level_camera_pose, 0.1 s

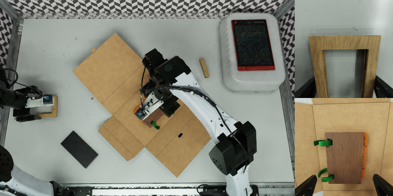R 39 766 172, -16 97 -18, -72 1 70, 91. L -421 830 173, 22 98 -1, 8 -2 -100, 84. Camera 851, 1 97 25, 100 -1 0
R510691293484597482428501570091 L395708293522598499508498400084

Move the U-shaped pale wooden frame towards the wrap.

R510691293484597482428501570092 L395704293524597501507499400069
